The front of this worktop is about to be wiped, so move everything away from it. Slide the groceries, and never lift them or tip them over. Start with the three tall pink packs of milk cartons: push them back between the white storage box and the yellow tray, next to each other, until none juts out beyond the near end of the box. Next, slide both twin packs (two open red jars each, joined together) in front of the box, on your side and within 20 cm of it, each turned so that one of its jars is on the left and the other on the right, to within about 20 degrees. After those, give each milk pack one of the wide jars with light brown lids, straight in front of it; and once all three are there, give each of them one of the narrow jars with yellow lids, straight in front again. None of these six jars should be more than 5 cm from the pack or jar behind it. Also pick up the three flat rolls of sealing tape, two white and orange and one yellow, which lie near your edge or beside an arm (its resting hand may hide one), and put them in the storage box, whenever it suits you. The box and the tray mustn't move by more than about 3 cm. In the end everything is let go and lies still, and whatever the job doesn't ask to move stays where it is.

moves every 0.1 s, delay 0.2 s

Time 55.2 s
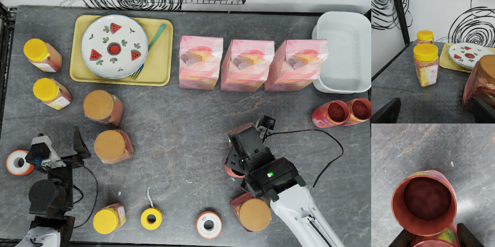C581 R545699266502597524591508458057 L422692281482523596598497519090

R563507494495526492500
R563507494495526492500
R562507493494525492500
R561507493494525492500
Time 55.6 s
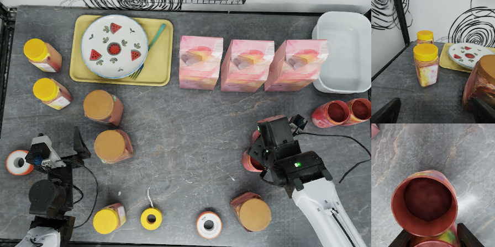C581 R560699269507597522578508438057 L422692281482523596598497519090

R559507493494525493500
R557507495494525493500
R556506496494525494500
R555505497494525494500
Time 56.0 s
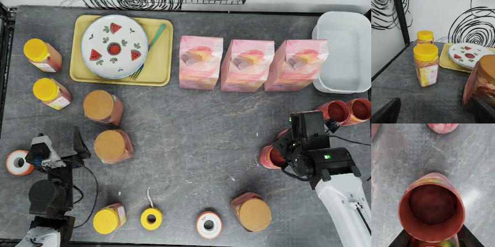C581 R576699270513597519561507421057 L422692281482523596598497519090

R556505497494525494500
R555505498494525494500
R555505498494525494500
R553505497494524494500
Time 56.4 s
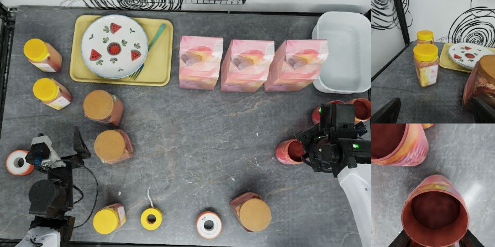C581 R590699271516598514541506409057 L422692281482523596598497519090

R549505496494522494500
R541505495495518495500
R535504494495516495500
R530504494495514495500
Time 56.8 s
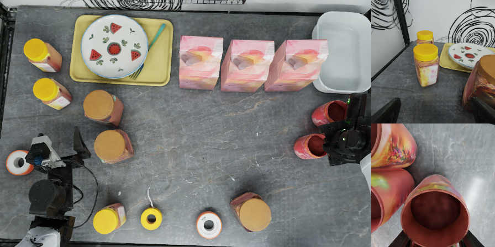C581 R604699273518598509521505402057 L422692281482523596598497519090

R528504495495512495500
R526504494495511495500
R524505494495510495500
R522505494495509495500
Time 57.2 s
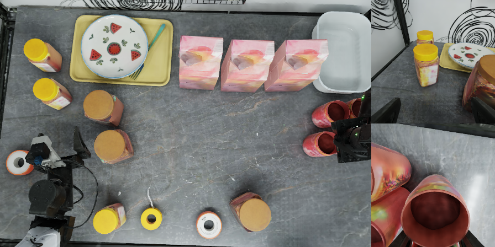C581 R610699274519598506510504401057 L422692281482523596598497519090

R521505494495509495500
R521505493495509496500
R522505494495509496500
R519506493495507496500
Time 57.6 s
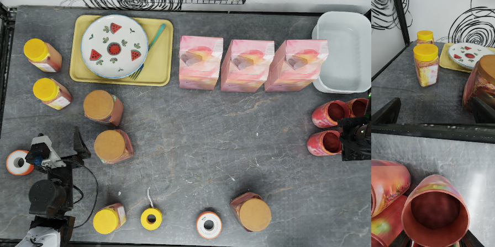C581 R613699274519598505505504400057 L422692281482523596598497519090

R516506492495505495500
R512506492495504495500
R512506492495504496500
R512506492495504495500
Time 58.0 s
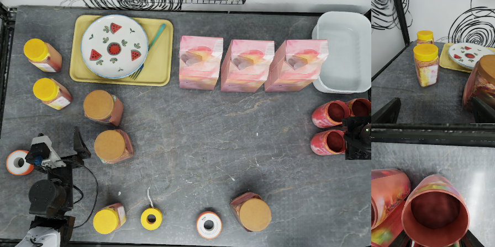C581 R615699274519598504501503400057 L422692281482523596598497519090

R512506492495504495500
R511506492495504496500
R510505492496503497500
R507505493496502498500
R505504493497501498500
R503504494497501499500
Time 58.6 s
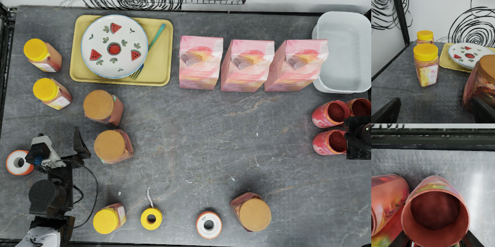C581 R617699274522598502499502400057 L422692281482523596598497519090

R502504494
R501504495
R500504495
R500504495
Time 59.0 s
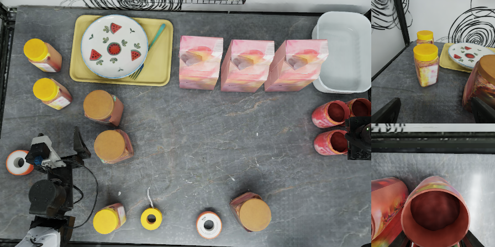C581 R618699274523597501498502400057 L422692281482523596598497519090

R497500498499499501516
R493496502501498501516
R490484502501498502510
R486471503502498503500
